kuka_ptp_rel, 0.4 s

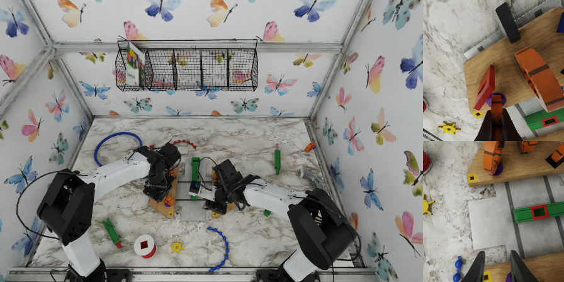R joints 37 92 49 -20 -23 -38, 240 -40 75, 11 58 -81, 99 -17 1, 32. L joints -35 104 74 -60 1 -94, 270 121 76, 1 0 -100, 86 -50 1, 12. Camera -122 -60 883, 63 0 -78, 0 -100 0

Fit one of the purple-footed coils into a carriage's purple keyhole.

R: GRIP(32.9)
L: PTP_REL {A1 -0.27, A2 0.78, A3 1.01, A4 -0.13, A5 -0.24, A6 14.74}
L: GRIP(0.0)
